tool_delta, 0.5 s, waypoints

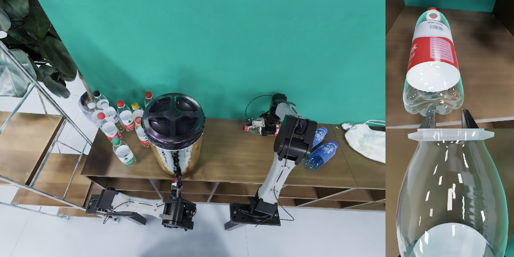R 407 840 538, 3 99 16, 6 -16 98, 60. L -62 1120 265, 16 37 91, 99 -11 -13, 27. Camera 1155, 2 84 54, 100 -2 0

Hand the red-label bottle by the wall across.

R496519443491499499498 L511476529508509511499
